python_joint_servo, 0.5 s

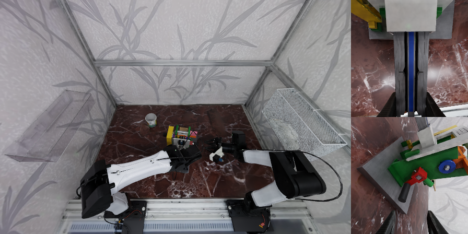R joints 5 93 30 22 -59 -107, 307 -134 97, 32 89 -33, 43 18 89, 44. L joints -62 91 69 -58 -13 -52, 180 40 123, 28 -5 -96, -17 -99 0, 36. Camera -51 61 800, 64 -1 -77, -1 -100 0
right.servo_j([0.089, 1.626, 0.523, 0.385, -1.038, -1.859])
right.gripper.move(0.044)
left.servo_j([-1.084, 1.587, 1.208, -1.013, -0.222, -0.905])
left.gripper.move(0.036)

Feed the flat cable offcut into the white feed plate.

left.servo_j([-1.060, 1.608, 1.231, -1.013, -0.215, -0.886])
left.gripper.move(0.025)
